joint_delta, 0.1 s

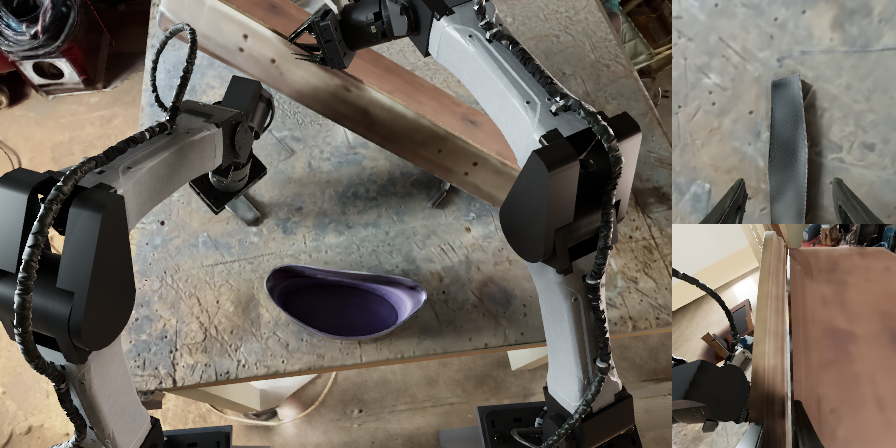R joints 20 134 132 -38 -51 -13, 504 48 242, 18 89 -41, 89 -33 -31, 18. L joints -21 116 83 -47 -19 -61, 406 181 39, 26 25 -93, 67 -74 -1, 62. Camera 5 7 705, 43 0 -90, -7 -100 -3

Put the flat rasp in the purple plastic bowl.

R503473478574501502482 L512519486543505518499
